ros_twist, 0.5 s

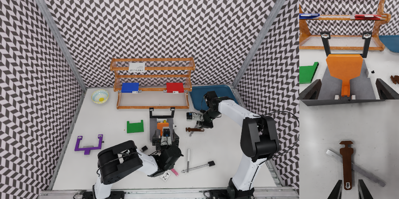R 362 -212 57, 6 28 -96, 100 -9 4, 26. L 296 -3 105, 99 -1 -16, -1 -100 1, 89. Camera -104 64 875, 64 1 -77, -1 -100 -2

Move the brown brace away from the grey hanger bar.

right_twist: {linear: {x: 0.002, y: -0.002, z: -0.001}, angular: {x: -0.02, y: 0.00, z: 0.01}}
right_gripper: {position: 0.026}
left_twist: {linear: {x: -0.001, y: 0.000, z: 0.001}, angular: {x: 0.00, y: 0.00, z: 0.00}}
left_gripper: {position: 0.090}
